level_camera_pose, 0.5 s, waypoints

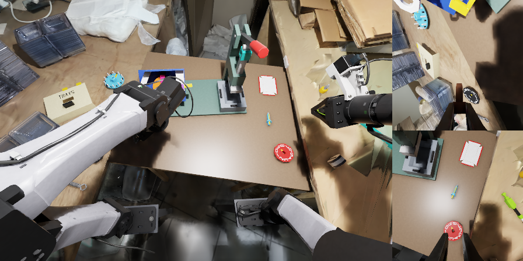R 330 373 229, -12 85 51, 97 0 23, 19. L -196 462 240, -60 71 36, 50 68 -54, 15. Camera 599, 1 91 41, 100 -1 0
R583593307488585551597500523019 L451616310440571536550568446015

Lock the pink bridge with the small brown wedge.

L473613314436556552504571429000
